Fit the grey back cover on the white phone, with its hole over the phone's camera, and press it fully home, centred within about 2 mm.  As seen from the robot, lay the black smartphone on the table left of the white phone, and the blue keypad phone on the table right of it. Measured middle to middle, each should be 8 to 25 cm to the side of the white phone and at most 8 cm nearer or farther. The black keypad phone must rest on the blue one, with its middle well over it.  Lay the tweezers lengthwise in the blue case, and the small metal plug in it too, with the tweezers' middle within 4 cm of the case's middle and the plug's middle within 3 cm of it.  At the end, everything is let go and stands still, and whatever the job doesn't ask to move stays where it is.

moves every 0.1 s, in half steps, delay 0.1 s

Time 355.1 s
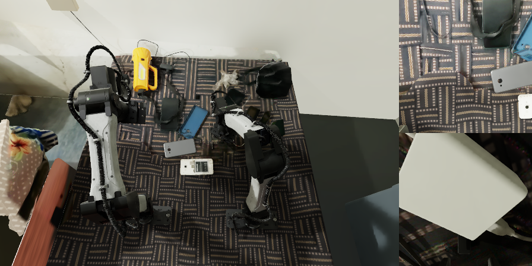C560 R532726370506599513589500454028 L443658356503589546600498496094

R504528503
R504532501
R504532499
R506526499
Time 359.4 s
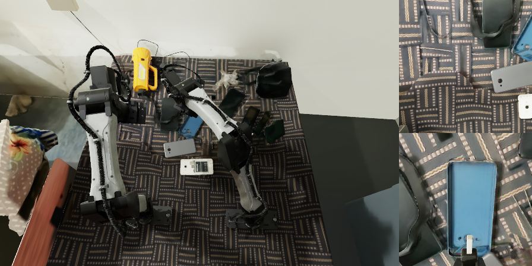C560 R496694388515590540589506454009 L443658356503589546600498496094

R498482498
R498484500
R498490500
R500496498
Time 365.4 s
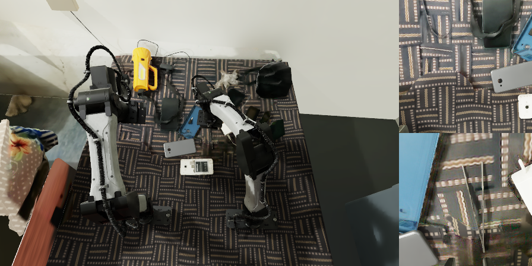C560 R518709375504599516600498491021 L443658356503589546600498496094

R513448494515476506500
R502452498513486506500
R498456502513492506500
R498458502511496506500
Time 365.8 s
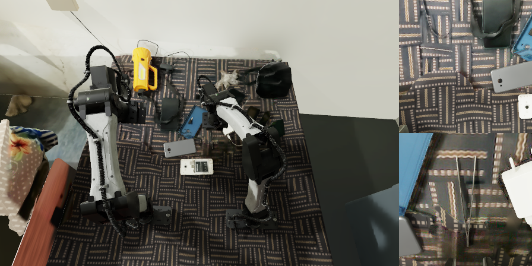C560 R519708374502598517600498500021 L443658356503589546600498496094

R498458502511498506500
R498458500511498506500
R500462500511500506500
R500472500509500505500
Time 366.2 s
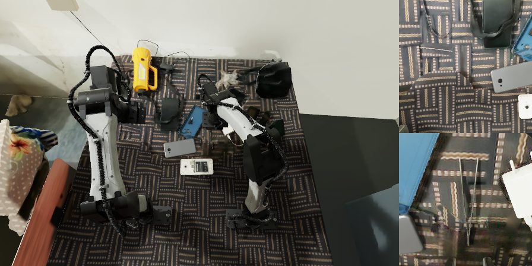C560 R519704374500598521600500501021 L443658356503589546600498496094

R500490500
R500504500
R500508500
R500506502
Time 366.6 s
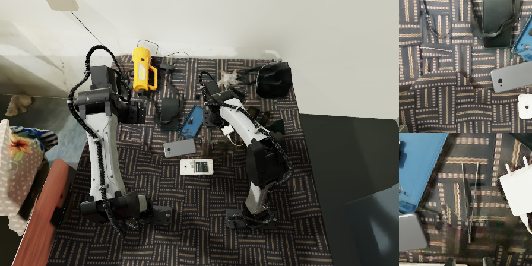C560 R519702374499597523600501501021 L443658356503589546600498496094

R500506502
R500506502
R500506502
R500506500
R500506500
R500506500
R500506500
R500522500496500499507
R500538500494500499507
R498566500492500499500
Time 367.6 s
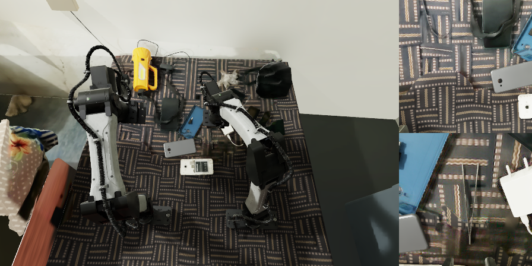C560 R519704374499597523600501501027 L443658356503589546600498496094

R496582499490500500500
R495566503494500501500
R493560509498500502500
R492554513501498504500
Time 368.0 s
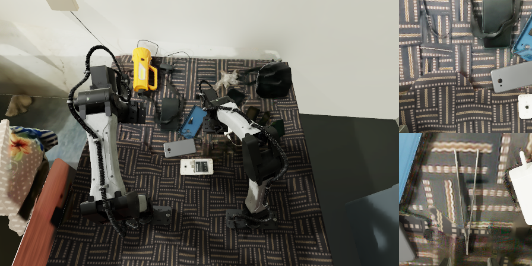C560 R520715373500599517600500500027 L443658356503589546600498496094

R492556513500498502500
R495548509
R494538511
R495530509
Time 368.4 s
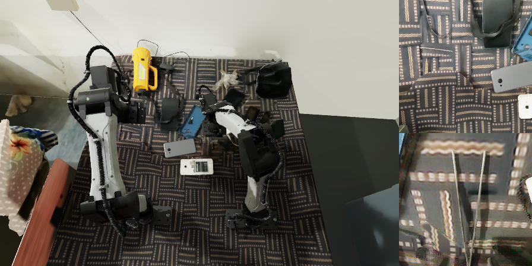C560 R519723373499599516600501501027 L443658356503589546600498496094

R496528510
R497526508
R499520506
R499520504
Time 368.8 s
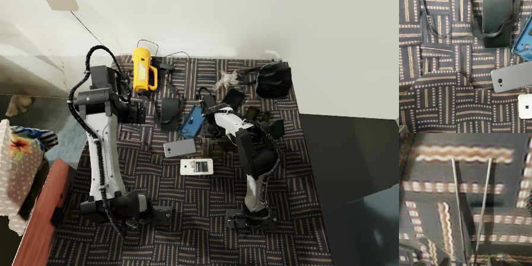C560 R519727375499598517600501501027 L443658356503589546600498496094

R499520504
R500524502
R500524502
R500518500
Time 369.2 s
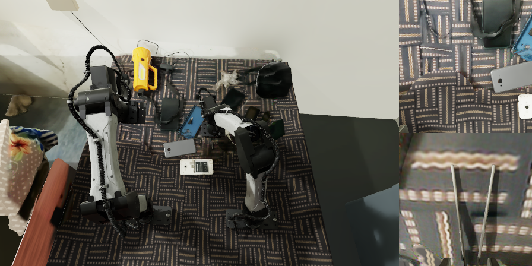C560 R519729375499598518600501501027 L443658356503589546600498496094

R500510500
R500506498
R500506498
R501506496
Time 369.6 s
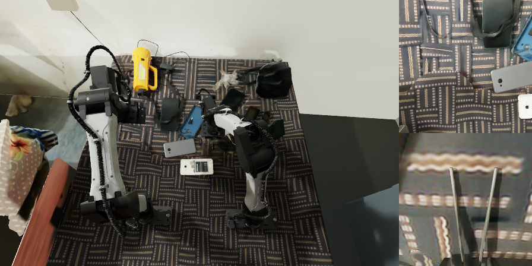C560 R519730376499598518600501501027 L443658356503589546600498496094

R500506498
R500504498
R500504498
R500504498
R500504498
R500504498
R500504498
R500504498
R500504498
R500504498
R500504498498500500472
R500504498498500502472
R496504497498500502490
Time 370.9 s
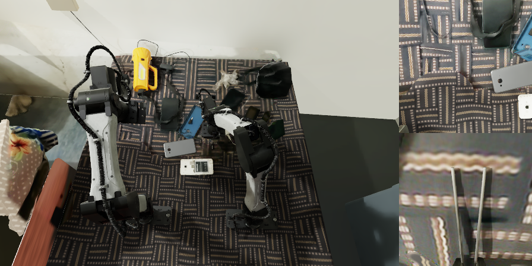C560 R519730376499598518600500501006 L443658356503589546600498496094

R496504497
R496504497
R496504497
R496502497
R496502497
R496502497
R496502497
R496504497
R496502497
R496502497
R496502497
R496502497
R496502497
R496504497
R496502497
R496502497
R497488495
R497474493
R496446489
R496418487500502502498
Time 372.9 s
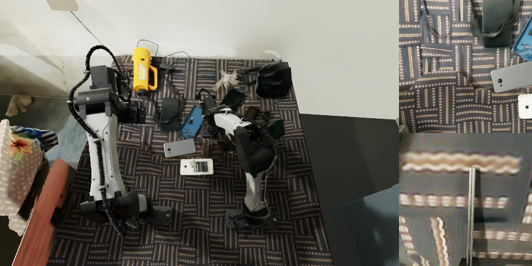C560 R519730375499599516600501501003 L443658356503589546600498496094

R474404508504520503498
R454394533510538504498
R428410558514554504498
R422446561508564501498
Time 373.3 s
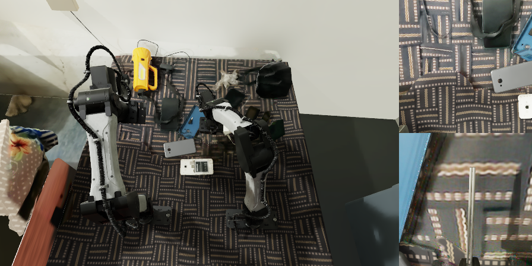C560 R514721379497598517600505493003 L443658356503589546600498496094

R438474547502566498498
R457478540501566494498
R477466531505556493498
R486456528509546491498
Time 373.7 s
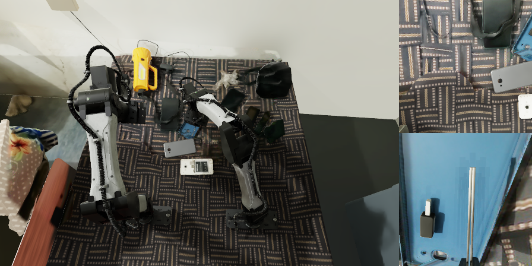C560 R498722388498599516593508465003 L443658356503589546600498496094

R502456512507532491498
R511460506508522489498
R516462500508514489498
R516462502510510489498
